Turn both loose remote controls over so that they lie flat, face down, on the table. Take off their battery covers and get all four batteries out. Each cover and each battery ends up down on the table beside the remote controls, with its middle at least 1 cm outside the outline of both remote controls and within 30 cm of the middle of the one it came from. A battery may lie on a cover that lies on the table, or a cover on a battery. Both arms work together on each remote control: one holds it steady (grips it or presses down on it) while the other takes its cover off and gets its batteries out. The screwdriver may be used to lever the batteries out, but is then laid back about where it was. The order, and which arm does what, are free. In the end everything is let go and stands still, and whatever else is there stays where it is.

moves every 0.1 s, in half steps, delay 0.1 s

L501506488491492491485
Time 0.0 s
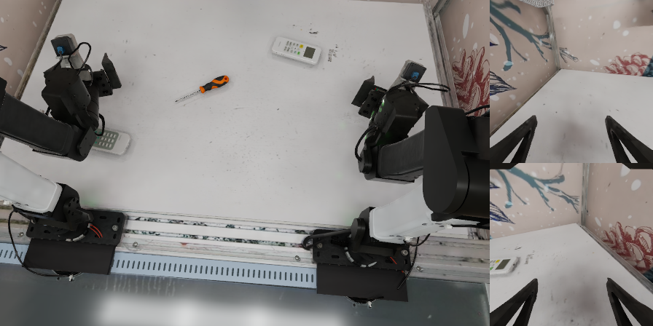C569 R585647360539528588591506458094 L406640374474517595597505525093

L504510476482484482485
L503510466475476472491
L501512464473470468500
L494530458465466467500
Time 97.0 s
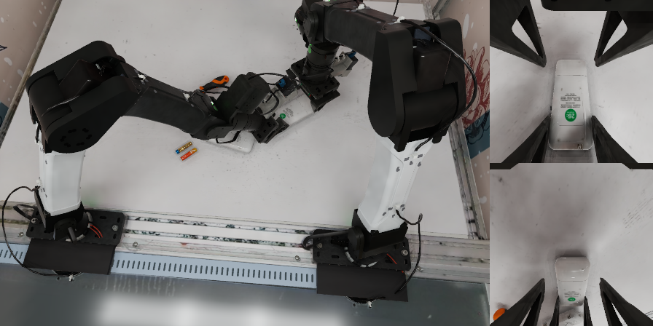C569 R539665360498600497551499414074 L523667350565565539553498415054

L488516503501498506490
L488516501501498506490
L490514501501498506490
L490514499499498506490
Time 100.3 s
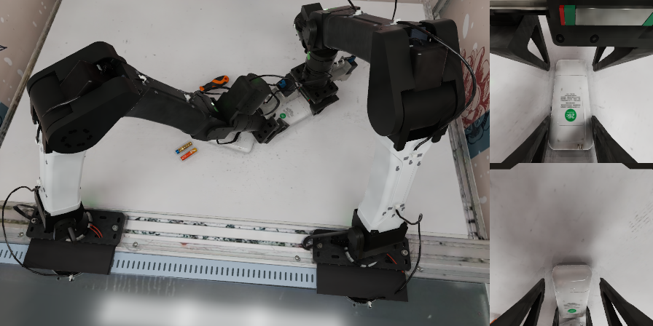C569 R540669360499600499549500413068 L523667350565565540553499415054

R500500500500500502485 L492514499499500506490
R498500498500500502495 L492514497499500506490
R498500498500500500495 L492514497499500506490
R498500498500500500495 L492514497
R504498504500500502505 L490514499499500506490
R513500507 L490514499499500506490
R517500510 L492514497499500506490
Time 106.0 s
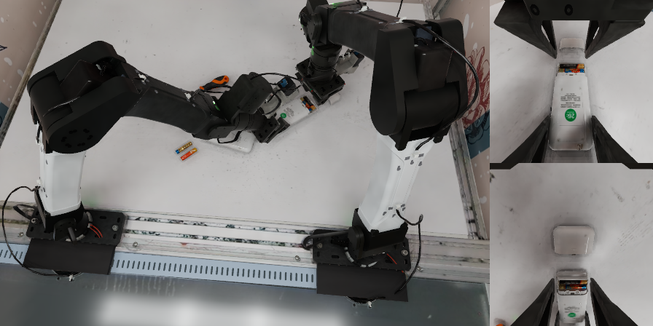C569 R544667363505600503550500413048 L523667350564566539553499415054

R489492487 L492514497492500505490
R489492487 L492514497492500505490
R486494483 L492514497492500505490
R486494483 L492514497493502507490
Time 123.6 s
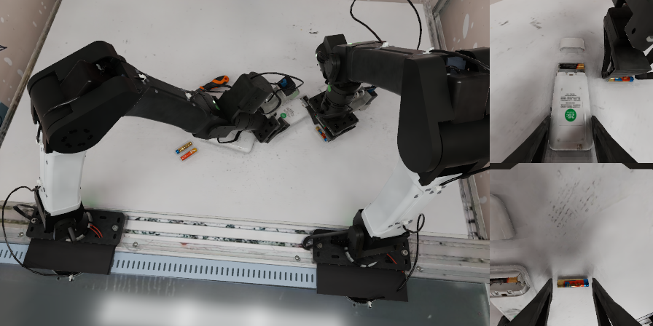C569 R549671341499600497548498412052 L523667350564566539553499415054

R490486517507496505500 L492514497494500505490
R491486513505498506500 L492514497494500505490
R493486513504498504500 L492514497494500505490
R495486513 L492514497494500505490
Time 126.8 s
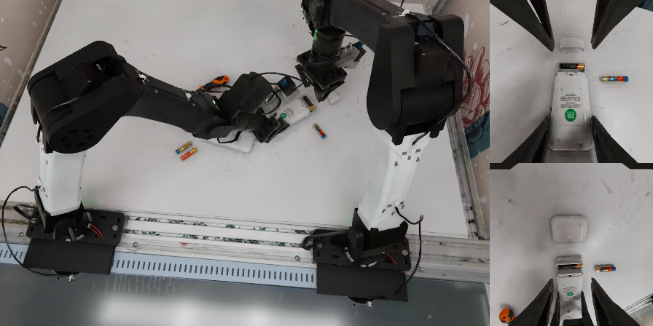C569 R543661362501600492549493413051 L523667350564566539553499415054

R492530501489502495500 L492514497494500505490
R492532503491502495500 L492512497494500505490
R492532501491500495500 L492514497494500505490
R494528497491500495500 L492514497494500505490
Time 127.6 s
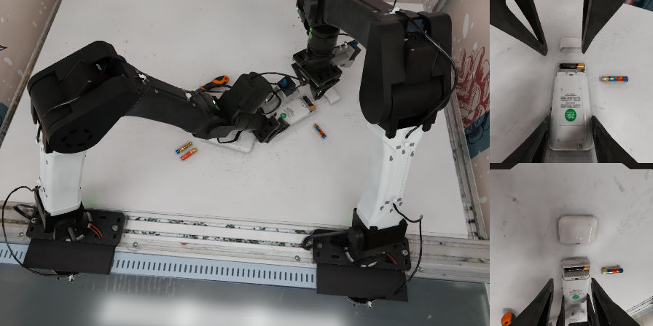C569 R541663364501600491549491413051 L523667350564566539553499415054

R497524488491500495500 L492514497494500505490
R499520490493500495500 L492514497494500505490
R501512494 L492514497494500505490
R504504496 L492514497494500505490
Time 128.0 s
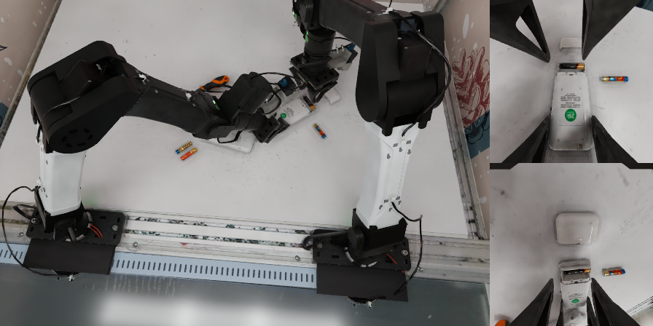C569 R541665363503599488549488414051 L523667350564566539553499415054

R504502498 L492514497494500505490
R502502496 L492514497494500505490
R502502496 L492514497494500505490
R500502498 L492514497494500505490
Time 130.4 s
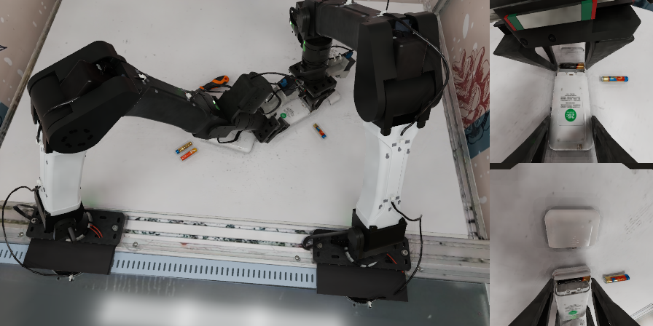C569 R541670361504599487549486414051 L523667350564566539553499415054

R504496496504502502500 L492514497494500505490
R504498498506502503500 L492514497494500505490
R504500498509500505500 L492514497494500505490
R502500498509500505500 L490514497494500505490
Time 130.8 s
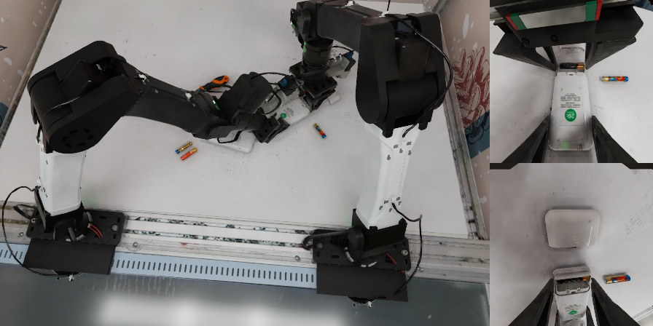C569 R541670361504599489549489413050 L523667350564566539553499415054

R500502498507500505500 L492514497494500505490
R500504498505500506500 L492514497494500505490
R500504496 L492514497494500505490
R500504496 L492514497494500505490
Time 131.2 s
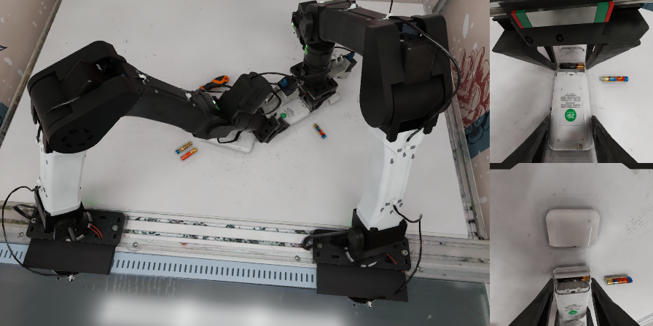C569 R541670361503600493549492413050 L523667350564566539553499415054

R498504496 L492514497494500505490
R498504496 L492512497494500505490
R500504498 L492512497494500505490
R500504498 L492512497494500505490
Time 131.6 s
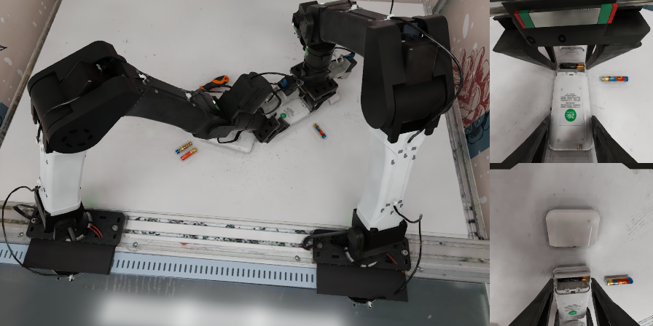C569 R541670361502600494549493413051 L523667350564566539553499415054

L492512497494500505490
R500504498 L492512497494500505490
L492512497494500505490
L492514497494500505490
L492514497494500505490
L492512497494500505490
R500502498498500500489 L492512497494500505490
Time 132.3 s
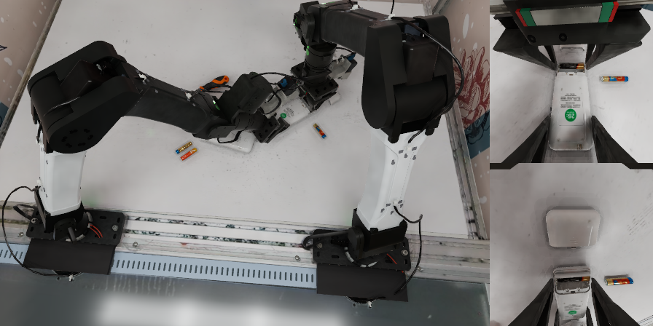C569 R541670361501600494549494413051 L523667350564566539553499415054

R500502498498500500489 L492512497494500505490
R500502498498500500490 L492512497494500505490
L492514497494500505490
L492512497494500505490
L492512497494500505490
L492514497494500505490
L492514497494500505490
L492512497494500505490
L492512497494500505490
L492514497494500505490
L492512497494500505490
L492514497494500505490
L492512497494500505490
L492512497494500505490
L492514497494500505490
L492514497494500505490
L492512497494500505490
R500500498494500497490 L492512497494500505490
R500500498489500493490 L490514497494500505490
R500498500485500491490 L492514497494500505490
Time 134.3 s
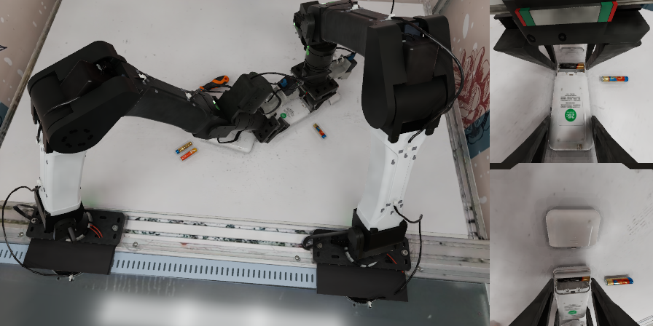C569 R541670361502600493549493413049 L523667350564566539553499415054

R502498500485500489490 L492514497494500505490
R502498498485502489490 L490514497494500505490
R502496498485502487490 L490514497494500505490
R502496500485502485490 L492514497494500505490
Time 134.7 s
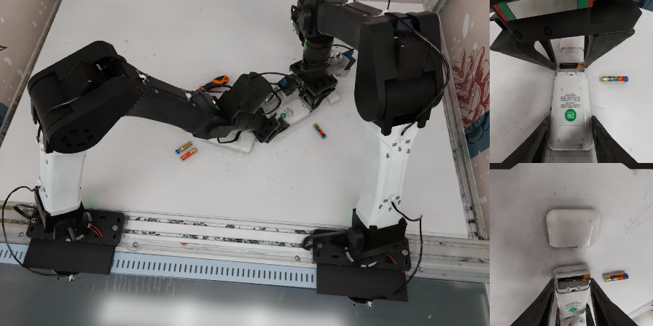C569 R541669361504599484549484414048 L523667350564566539553498415054

R504496500485502485490 L492514497494502505490
R504496500484502483490 L490514497494502505490
R502496500486500483490 L492514497495502507490
R504496500490500485490 L490514497495502507490
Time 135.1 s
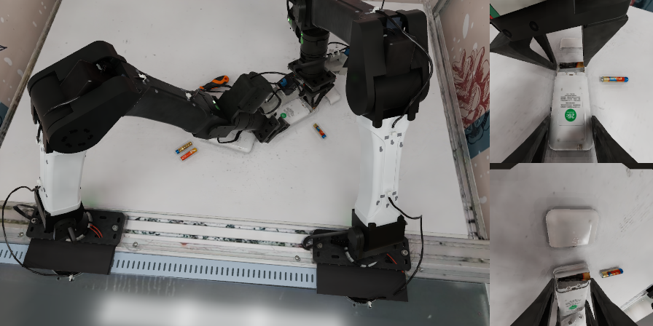C569 R540669361507597477548476416048 L523667350564566539554498416054

R504498500495500488490 L492514497495502507490
R504500500499500492490 L492514497495502507490
R504500500499500492490 L492514497494502505490
R504500500499498492490 L490514497494500505490
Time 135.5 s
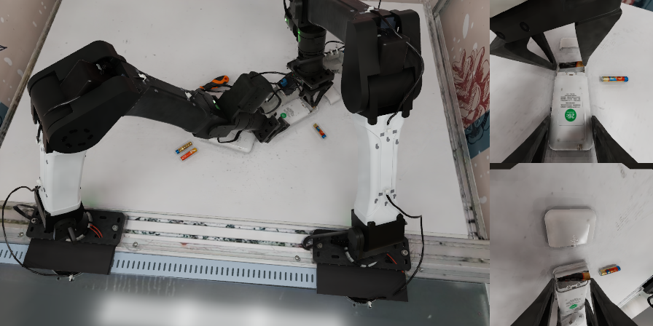C569 R541668361509596474547473416048 L523667350564566539553498415054

R502500500499498492490 L492514497494500505490
L492514497494500505490
L490514497494500505490
L492514497494500505490
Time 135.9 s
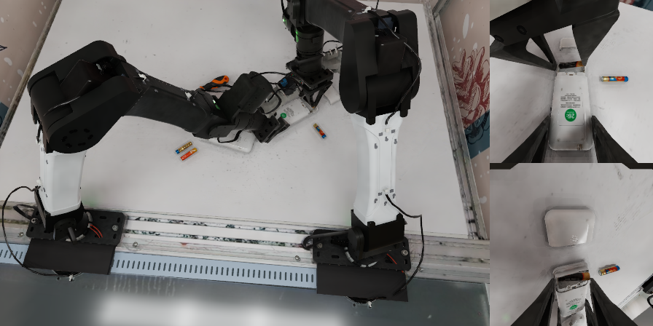C569 R541668361511596474546471416048 L523667350564566539553498415054

L492514497494500505490
L492514497494500505490
L492514497494500505490
L490514497494500505490
R502500500500500500514 L490514497494500505490
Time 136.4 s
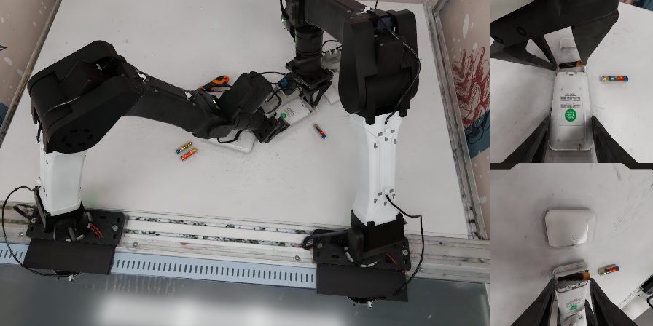C569 R541668361512596474547471416047 L523667350564566539553498415054

R502500500500500500512 L490514497494500505490
R502500500500500500508 L490514497494500505490
R498490502 L492514497494500505490
R498488502 L492514497494500505490
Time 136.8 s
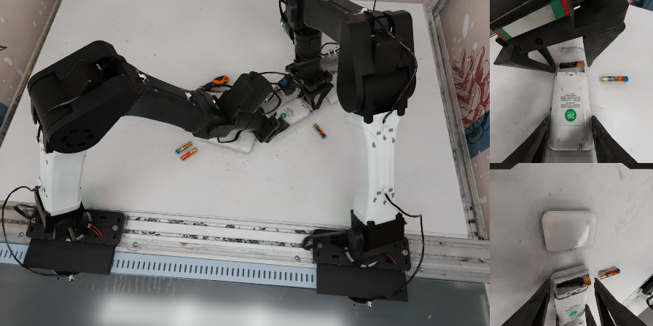C569 R541670361514595472546469417059 L523667350564566539553498415054

R498488502 L490514497494500505490
R498476502 L490514497494500505490
R498462502 L492514497494500505490
R498452502504500504500 L492514497494500505490
R498442502507500505500 L490514497494500505490
R502444498513492513500 L490514497494500505490
R505450493522484520500 L492514497494500505490
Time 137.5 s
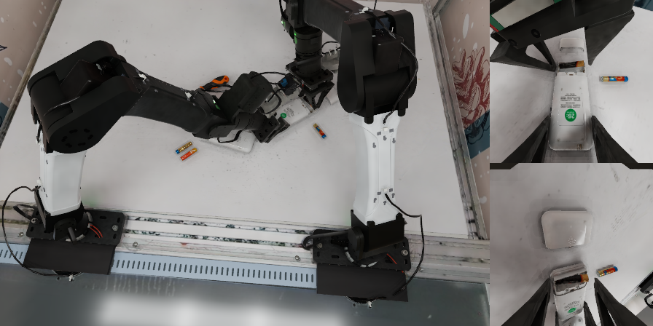C569 R541668360514595472547469417059 L523667350564566539553498415054

R507466489529476525500 L492514497494500505490
R504480502535472531500 L490514497494500505490
R498490520533478527500 L490514497494500505490
R493494531533478527500 L490514497494500505490
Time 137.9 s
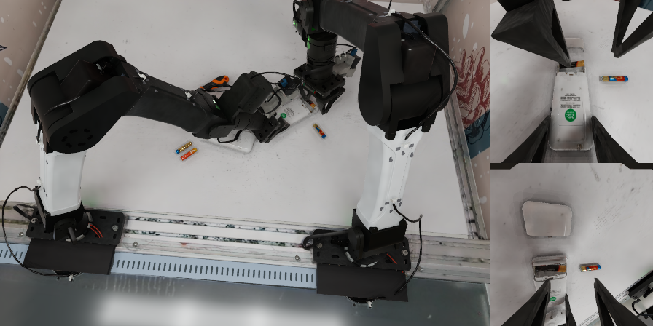C569 R544664354508597479557478421059 L523667350564566539553498415054

R491494531535478527500 L490514497494500505490
R492494523533478527500 L490514497494500505490
R491486527528436523460 L492514497494500505490
R486482538526394522460 L492514497494500505490
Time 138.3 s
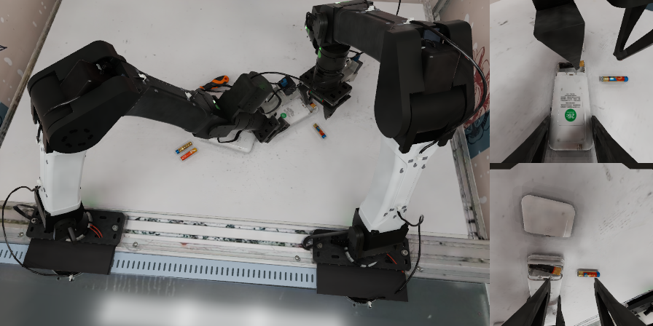C569 R545665352501599487567490426049 L523667350564566539553498415054

R483484536522360518479 L490514497494500505490
R487488529517344514500 L490514497494500505490
R488486523517336512500 L490514497494500505490
R490486523517332510500 L490514497494500505490
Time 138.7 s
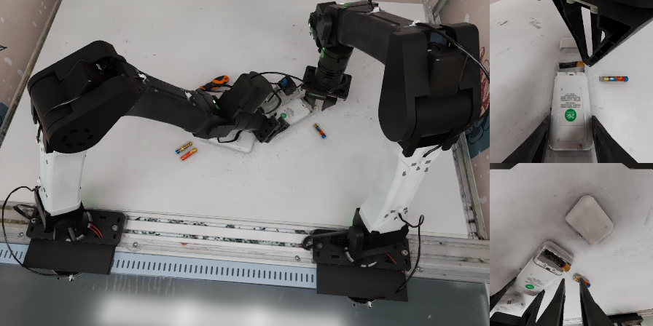C569 R544665354500600491597498478019 L523667350564566539553498415054

R490492523515366511500 L490514497494500505490
R490498523515400511500 L492514497494500505490
R490496523515440509500 L490514497494500505490
R490496521513464507500 L490514497494500505490
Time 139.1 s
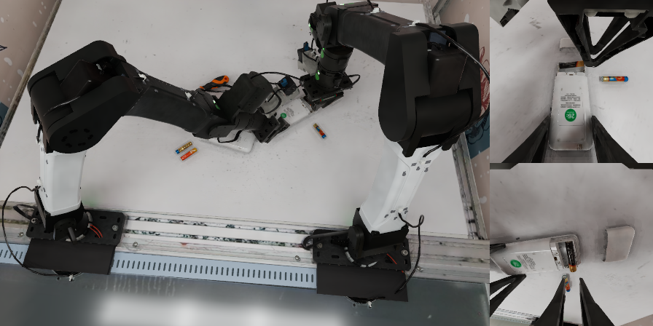C569 R543665354501600491592502538019 L523667350564566539553498415054

R490492521513482507500 L490514497494500505490
R490490521513490507500 L490514497494500505490
R492490521511494507500 L492514497494500505490
R492490521511496507500 L490514497494500505490
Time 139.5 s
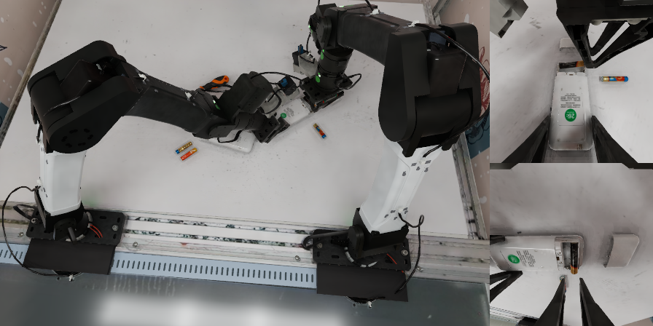C569 R543666354501600492588503547019 L523667350564566539553498415054

R492488519511498507500 L492514497494500505490
R491490515509500505500 L490514497494500505490
R493490509505500506500 L490514497494500505490
R496496504 L490514497494500505490
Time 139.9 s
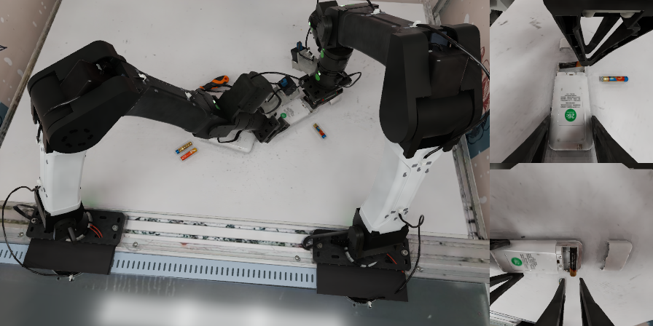C569 R542665356499600496587503549019 L523667350564566539553498415054

L490514497494500505490
L490514497494500505490
L490514497494500505490
L490514497494500505490
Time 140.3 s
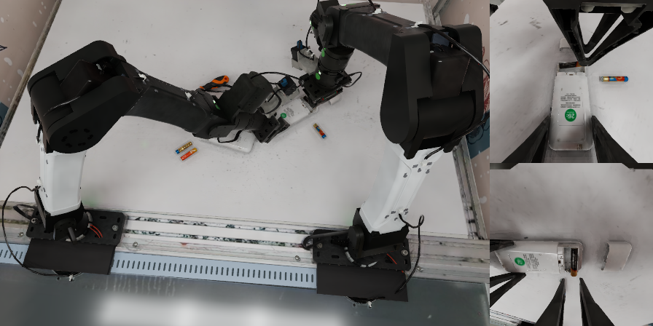C569 R542665356498600496587504549019 L523667350564566539553498415054

L492514497494500505490
R502504502 L490514497494500505490
R502508504 L490514497494500505490
R502512502 L490514497494500505490
R502516502 L492514497494500505490
R500522500 L490514497494500505490
R502526498 L490514497494500505490
R502530496 L492512497494500505490
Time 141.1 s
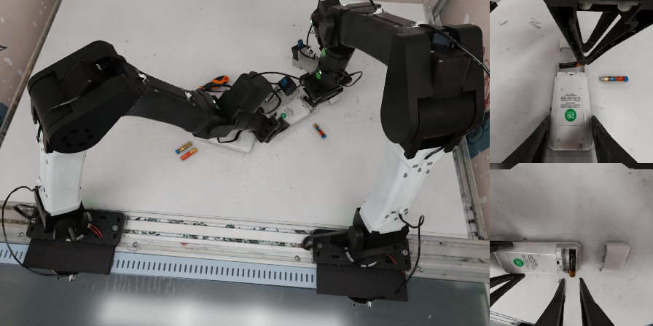C569 R542665357497600498587503549019 L523667350564566539553498415054

R501534492 L490514497494500505490
R503532490 L490514497494500505490
R503532488494500499500 L490514497494500505490
R503530488494500497500 L490514497494500505490
